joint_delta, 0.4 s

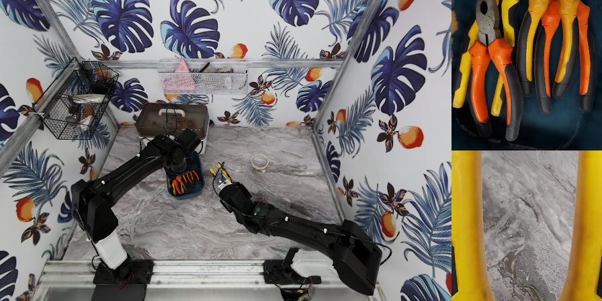R joints 55 71 38 -7 33 -3, 271 -84 145, 81 21 -55, 47 -80 38, 38. L joints -36 104 96 -71 -16 -65, 331 115 170, 31 11 -94, 49 -87 6, 47. Camera -119 -64 882, 62 0 -79, 0 -100 0

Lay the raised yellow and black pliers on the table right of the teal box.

R428598632294414687462 L495515502470437467500
